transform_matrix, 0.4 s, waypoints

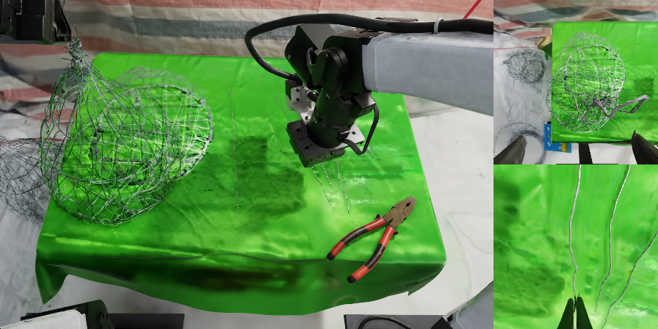R 291 -76 38, 3 2 -100, 37 -93 -1, 1. L 280 274 302, 48 -2 -88, 0 -100 2, 92. Camera 0 52 545, 48 -3 -87, 0 -100 3
right matrix: 0.930 0.367 0.031 0.291 0.366 -0.930 0.025 -0.076 0.038 -0.012 -0.999 0.038; gripper: 0.001
left matrix: 0.877 -0.005 0.481 0.280 0.004 -1.000 -0.017 0.274 0.481 0.017 -0.877 0.302; gripper: 0.092

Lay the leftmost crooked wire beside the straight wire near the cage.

right matrix: 0.961 0.274 0.045 0.305 0.273 -0.962 0.025 -0.029 0.051 -0.012 -0.999 0.056; gripper: 0.000
left matrix: 0.876 -0.005 0.482 0.280 0.004 -1.000 -0.017 0.274 0.482 0.017 -0.876 0.303
